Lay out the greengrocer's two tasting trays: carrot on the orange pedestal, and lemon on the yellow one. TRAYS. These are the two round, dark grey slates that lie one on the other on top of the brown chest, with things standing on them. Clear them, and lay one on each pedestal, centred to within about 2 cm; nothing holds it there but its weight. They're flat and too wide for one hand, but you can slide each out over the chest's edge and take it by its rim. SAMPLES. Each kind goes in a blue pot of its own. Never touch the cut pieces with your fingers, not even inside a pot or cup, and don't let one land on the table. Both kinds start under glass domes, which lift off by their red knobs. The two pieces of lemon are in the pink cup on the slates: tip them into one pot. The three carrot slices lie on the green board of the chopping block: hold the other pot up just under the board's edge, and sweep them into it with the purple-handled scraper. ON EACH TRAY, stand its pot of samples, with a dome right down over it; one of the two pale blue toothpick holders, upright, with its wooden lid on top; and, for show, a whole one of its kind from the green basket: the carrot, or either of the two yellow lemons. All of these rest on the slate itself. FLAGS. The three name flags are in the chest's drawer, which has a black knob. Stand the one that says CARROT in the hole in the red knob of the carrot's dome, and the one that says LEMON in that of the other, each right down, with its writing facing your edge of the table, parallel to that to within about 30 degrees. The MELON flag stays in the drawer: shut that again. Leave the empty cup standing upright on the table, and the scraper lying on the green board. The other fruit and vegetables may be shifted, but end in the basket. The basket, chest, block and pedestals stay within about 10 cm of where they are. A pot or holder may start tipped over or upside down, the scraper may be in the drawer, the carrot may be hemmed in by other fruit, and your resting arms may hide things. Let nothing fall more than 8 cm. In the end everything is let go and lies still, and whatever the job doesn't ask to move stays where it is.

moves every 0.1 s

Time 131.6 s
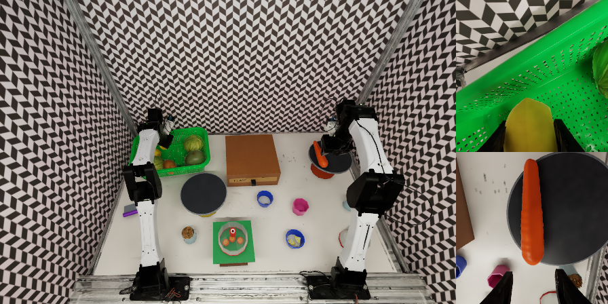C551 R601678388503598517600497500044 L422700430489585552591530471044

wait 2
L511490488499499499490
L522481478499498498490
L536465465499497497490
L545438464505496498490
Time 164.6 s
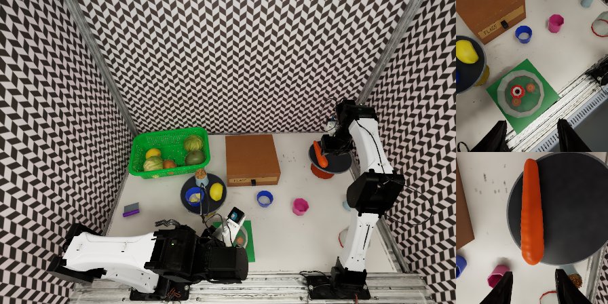C551 R601678388503598517600497500044 L504655295534579551583500444053

L484495510503487499500
L487494510503491499500
L490494508503494500500
L492494507503496500500
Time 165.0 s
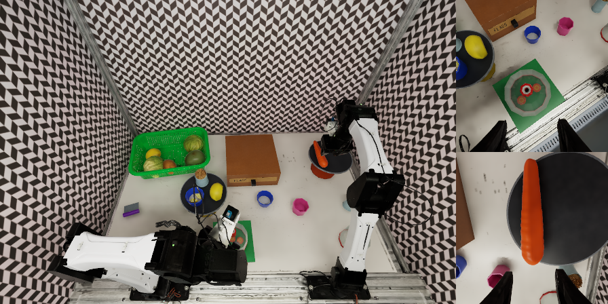C551 R601678388503598517600497500044 L501654296530579554587500451053

L494494506503497500500
L496497504
L497498503
L498499501
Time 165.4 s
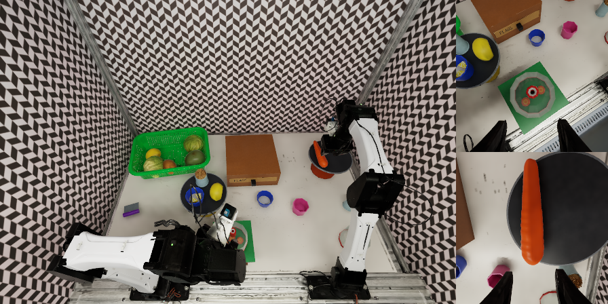C551 R601678388503598517600497500044 L500653297529577556588502452053

hold
hold
hold
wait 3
L503506503
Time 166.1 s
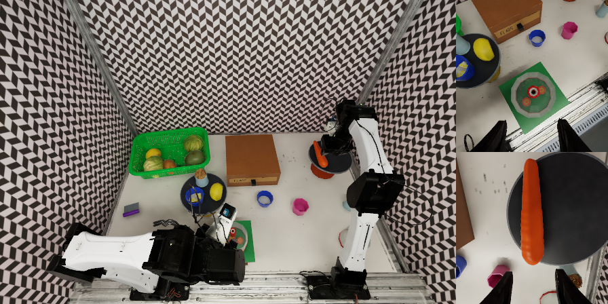C551 R601678388503598517600497500044 L500653298529577557588502453053

L505511505
L507516507
L508520506
L510521506499503500500
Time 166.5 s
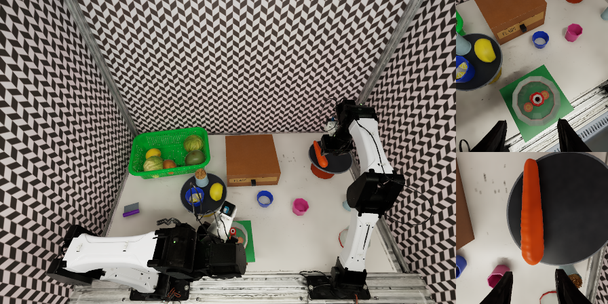C551 R601678388503598517600497500044 L500656301527577558589502455053

L511521505498504500500
L512521504498504499500
L513521504498504499500
L513521504498504499500
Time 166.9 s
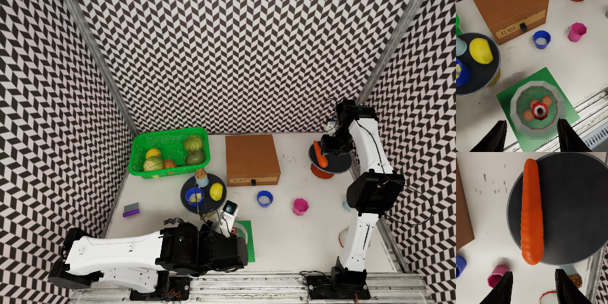C551 R601678388503598517600497500044 L501662304527576558590502456053

L514520505498504499500
L514519505498504499500
L514519505498505499500
L512515502498505500490
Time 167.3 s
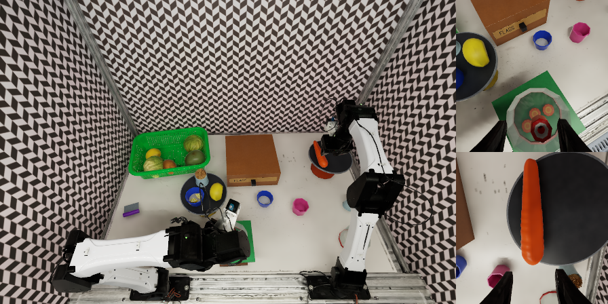C551 R601678388503598517600497500044 L503666307527576559590502456050

L510511498497505500490
L509507496497504500494
L507508495497504500500
L506508496498503500500
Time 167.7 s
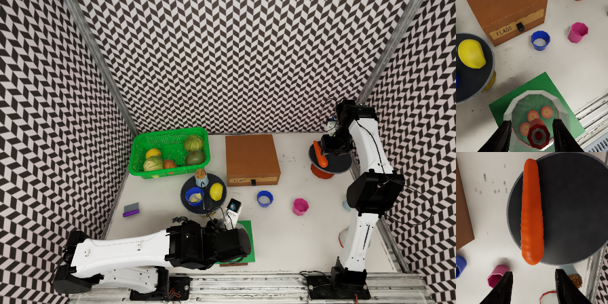C551 R601678388503598517600497500044 L504667307529576558589501454043

L505508496498503501500
L504507497498502501489
L503506497499502501489
L502504498499501501494
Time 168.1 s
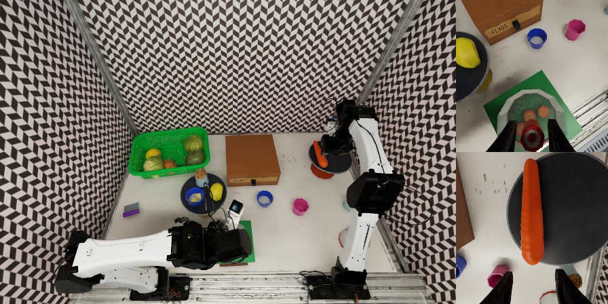C551 R601678388503598517600497500044 L506668307530577556588500453032

L500502499
hold
hold
L499499500500500500468
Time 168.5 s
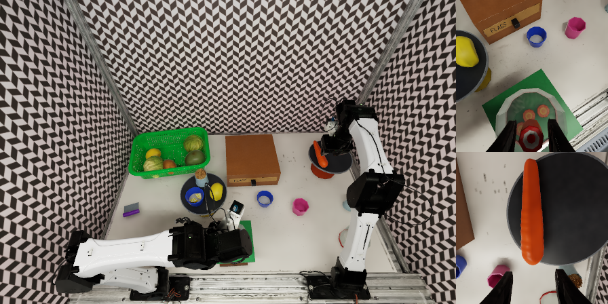C551 R601678388503598517600497500044 L506669307530578555588500452027

L500499500500500500468
L499500500500500500480
L499499500500500500480
L499499500500500500480
L499490500
L499482500
L499473500
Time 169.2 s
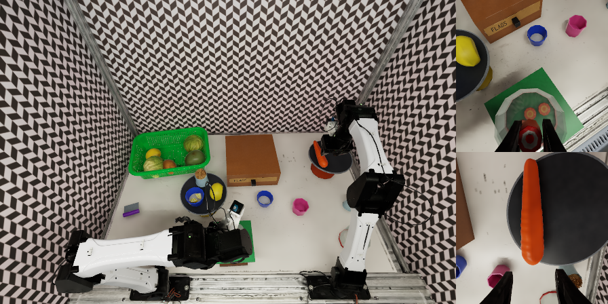C551 R601678388503598517600497500044 L505667306529579555588502452021

L501466501
L501474502
L500484501
L499493501
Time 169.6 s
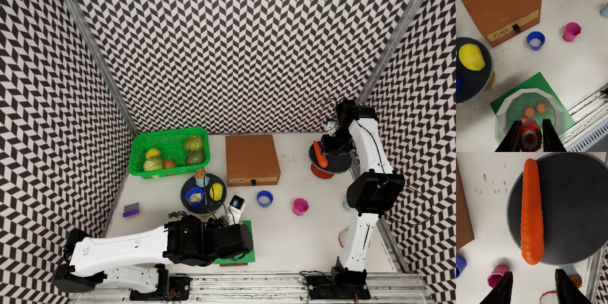C551 R601678388503598517600497500044 L505661306529579555588501452021

L500494501
L502493501
L503492502501499497490
L503492502501499497490
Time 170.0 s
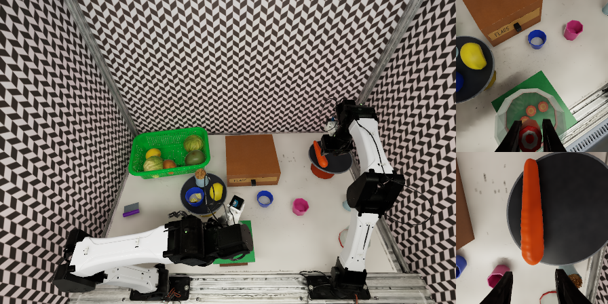C551 R601678388503598517600497500044 L505661306529579555588502452021

L502494501
L501497501
hold
hold
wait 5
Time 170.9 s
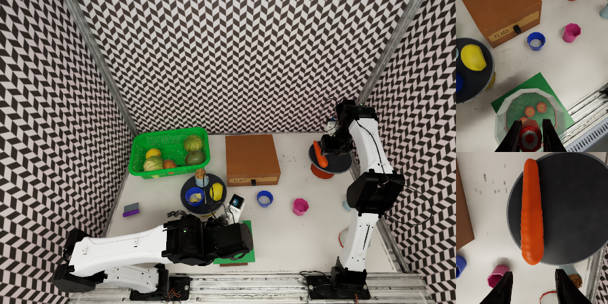C551 R601678388503598517600497500044 L505660306529578555588501452021

hold
hold
hold
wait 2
L489498515
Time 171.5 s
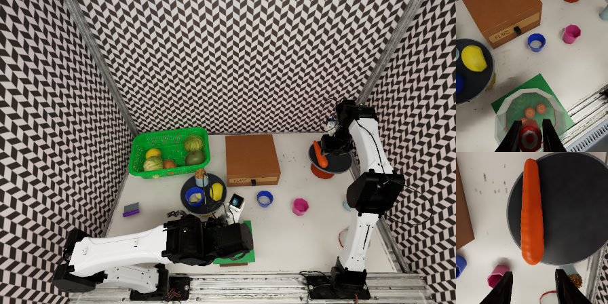C551 R601678388503598517600497500044 L505660307529578556588501453021

L477496530
L464491545
L458489547500505501490
L460492545499509502490
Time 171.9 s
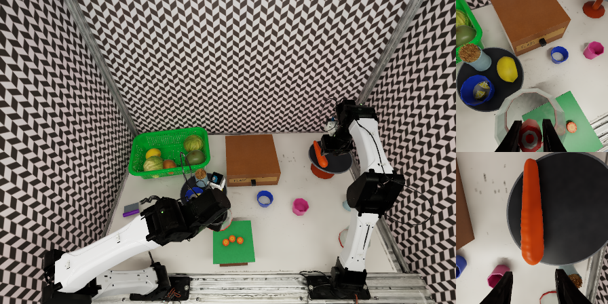C551 R601678388503598517600497500044 L491655324524576560593500463021

L465496542499513502490
L469502540498515502490
L473505539499517500490
L478510537500518498490
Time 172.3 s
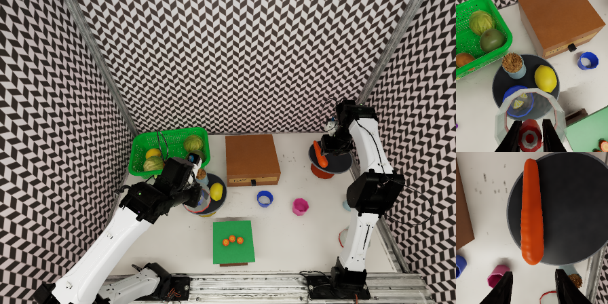C551 R601678388503598517600497500044 L473656340519578559594503466021

L482514537500518497490
L497512523501517497490
L510505511502516496490
L518499502503515495490
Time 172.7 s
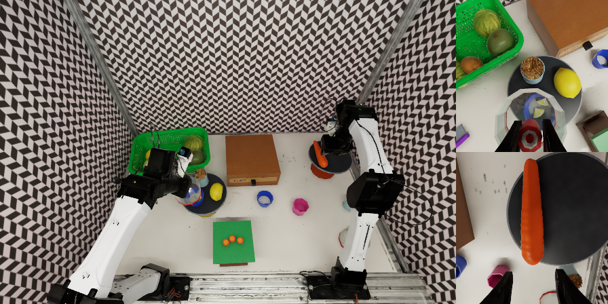C551 R601678388503598517600497500044 L466660347521580557592504461021

L517497500502512495490
L514497500502509495490
L513498499501508495490
L511499500501506496490
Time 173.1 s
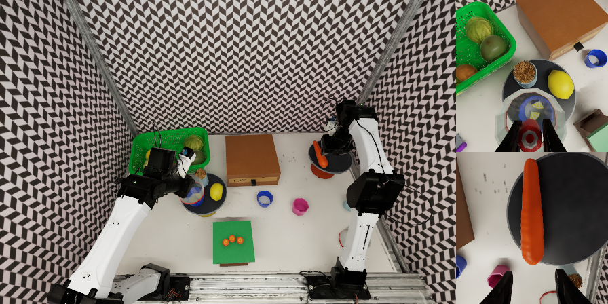C551 R601678388503598517600497500044 L468659347526578556589502455021

L508499499500504497490
L505500499
L502500500
hold
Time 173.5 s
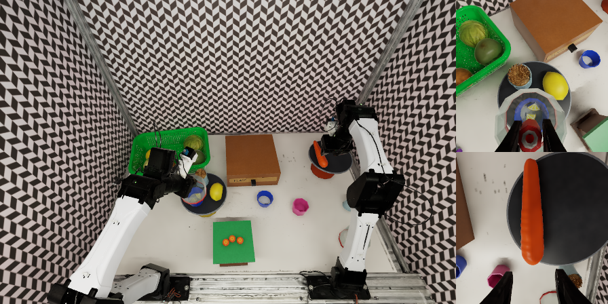C551 R601678388503598517600497500044 L470659347530577556588500452021

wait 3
L499504500
L498508500
L498511500
L499511500
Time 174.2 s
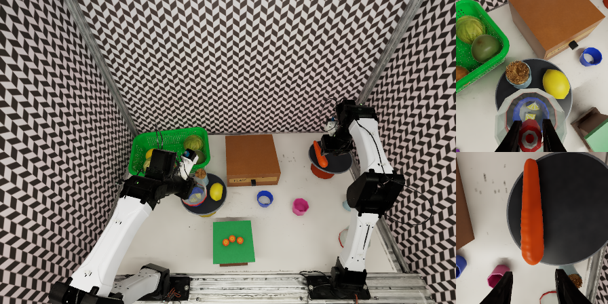C551 R601678388503598517600497500044 L470662347530579554588500452021

L500508501
L499507501
L499505501
L499504500
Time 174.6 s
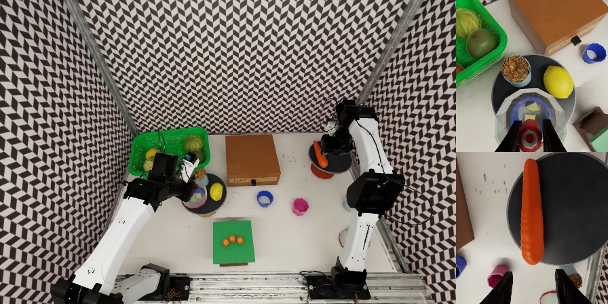C551 R601678388503598517600497500044 L470667347529579553588499452021

L499502500503500499490
L499502500503499499490
L500503500
L499503501
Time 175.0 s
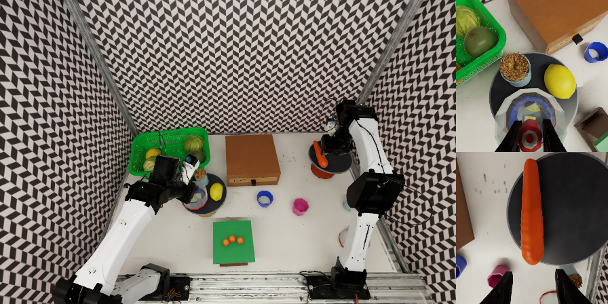C551 R601678388503598517600497500044 L470670347530579554588500452021

L499503501
L499502501
L499502500
L499501500
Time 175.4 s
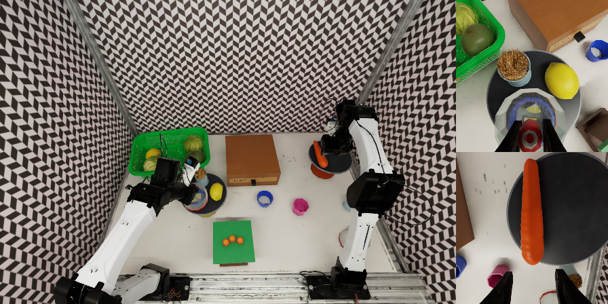C551 R601678388503598517600497500044 L470672347530579554588499452021

L499502500
L499502500
hold
hold
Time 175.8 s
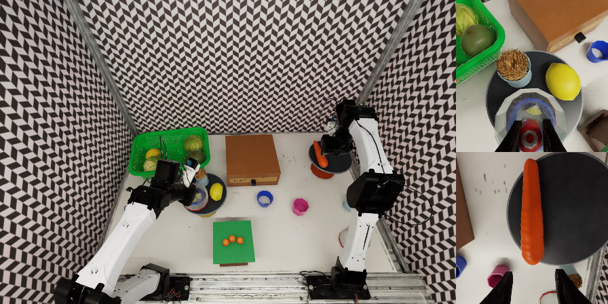C551 R601678388503598517600497500044 L470673347530578555588500452021

hold
hold
hold
hold
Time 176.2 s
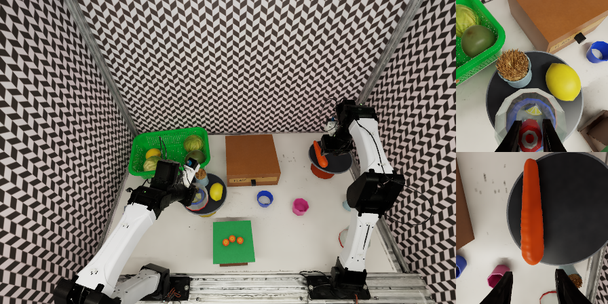C551 R601678388503598517600497500044 L470673347530578556588500452021

hold
hold
hold
R485499498506499500540 L499499500500500501518
R470499497512497501540 L499500500500500501518
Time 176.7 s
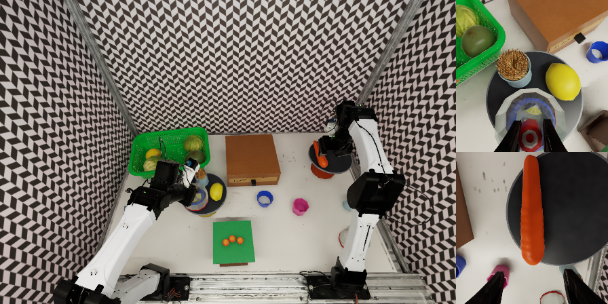C551 R600680386503599516600497500073 L470673347530577556588500452030

R456495494520496502531 L499500500500500501516
R446485501529495503511
R445482506535496504506
R446485508536497505500
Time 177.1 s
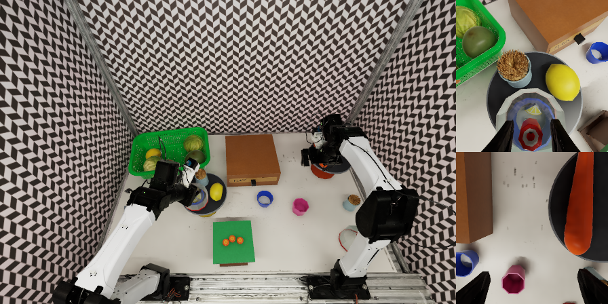C551 R583681378498594533600499508093 L470673347530577556588500452038

R448493506536497506500 L497491494
R448496503536497506500 L494481489
R451499499536498506500 L491471483
R453498497537499507500 L488467480
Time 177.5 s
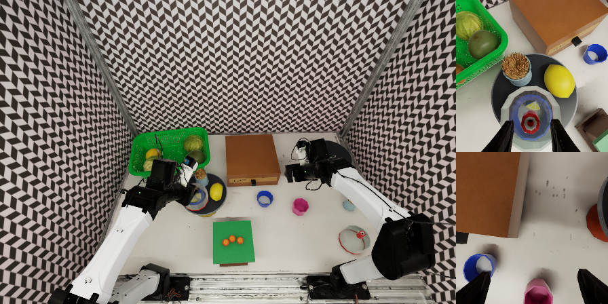C551 R566687370491583555599500517093 L469666345530576558588501453038

R456502493537500507500 L475475478500496501500
R458505490537500508500 L464485477500492501500
R462508488535501509500 L445506481502485500500
R465509486534502510500 L435521485505481499500
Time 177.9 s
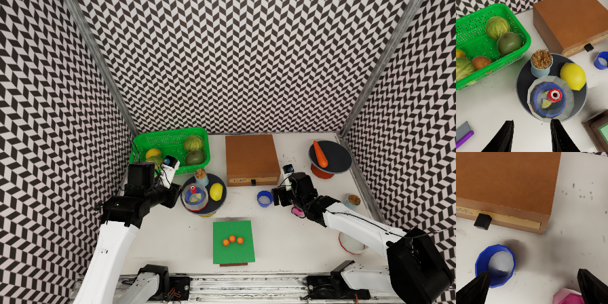C551 R553699359484568572597496524093 L454660340520572566595504468038

R468508485533503511500 L433542492506479499540
R469508483532503512500 L440550501508481499540
R473510484530504512500 L447552509512483499533
R476510483528504513500 L448549514515483500513
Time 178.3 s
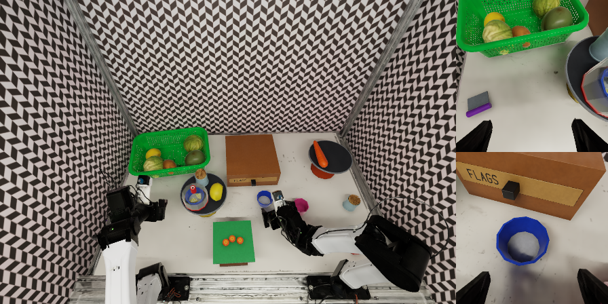C551 R544714347480554582595490530093 L431680337500570571600503497086

R484491495524506515500 L447546513517484501507
R490473507520507516500 L445541512518484502500
R494461514517508517500 L444535508518485503500
R497470511511506513500 L445532505517486504500
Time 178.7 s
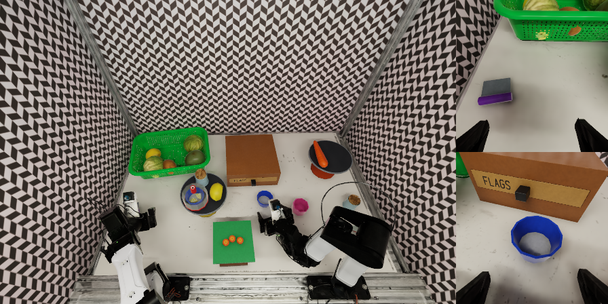C551 R541714346478541589596493527093 L413699335483564575598500522090

R500481507507505509500 L446525499517487505500
R501486505505504507500 L447518495517488507500
R501488504504503506500 L464502499515495508500
R501491503503502504500 L480488507513501510500
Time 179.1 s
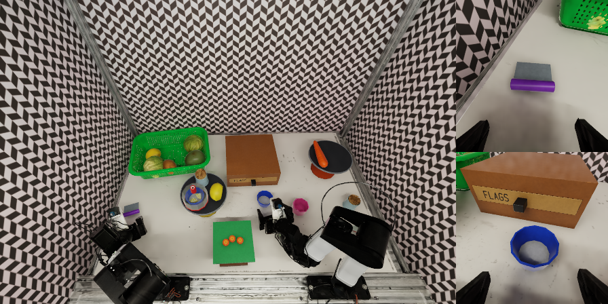C551 R540711347478536591597496525093 L398711331471559575592496539090

R501494502502501503500 L493480511511505509500
R500497500 L499488507507505506500
L503496503503504502500
L504500501502503501500
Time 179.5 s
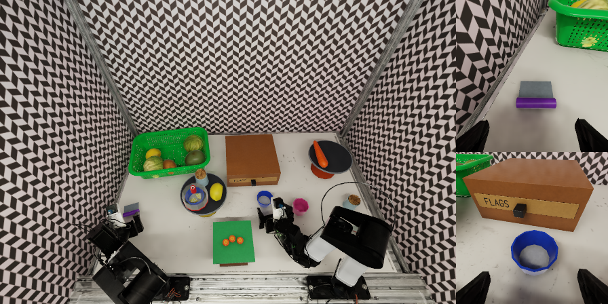C551 R540709347478534591597499524093 L397706333469551580593501536090

L504503500
L503504499
L502502499
hold
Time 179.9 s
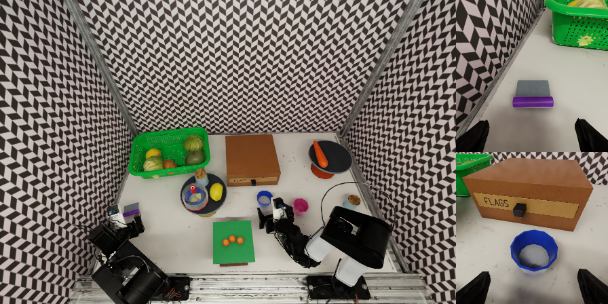C551 R541709347478534591597499524093 L398707333471551581594500534090

hold
R499504504 L499505503
R498508508 L498510507
R496512512 L497514510
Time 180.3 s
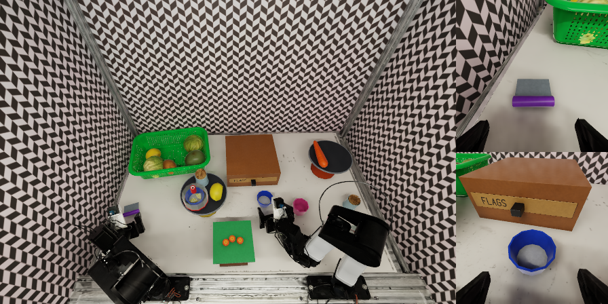C551 R541711348480535592597498523093 L398710333472552581594499534090

R493513515 L495513512
R488510518 L493509514501498502500
R487508520502497501500 L491507515502497502500
R486508522502497501500 L489506517502496502500
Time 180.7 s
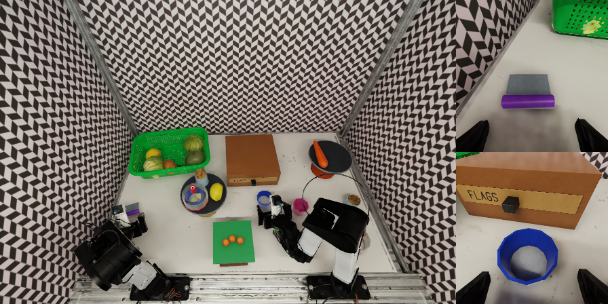C551 R541715353481536591598498521093 L398716336474554580595498532090

R486508524501497500500 L487505519503496503500
R487506521501496500500 L485502523503496504500
R488506518501496500500 L483500525504496504500
R491506509500496499493 L485498519503496503493
